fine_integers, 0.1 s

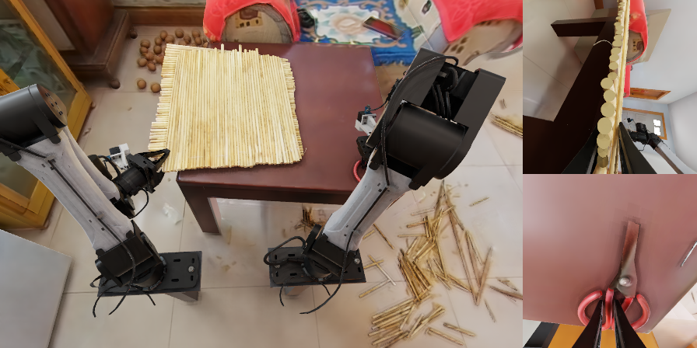R 249 -355 16, -1 1 -100, 10 -99 -1, 17. L 295 181 14, 77 -60 -20, 17 -11 98, 23. Camera -113 -33 620, 49 -5 -87, -5 -100 3
24915,-35550,1553,-31247,-1642,102,1651,29523,18125,1361,16238,8088,6393,2347

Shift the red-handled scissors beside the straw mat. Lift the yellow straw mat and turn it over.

24913,-35159,5819,-31042,-915,-110,5642,29486,18333,4281,17027,7613,6773,0
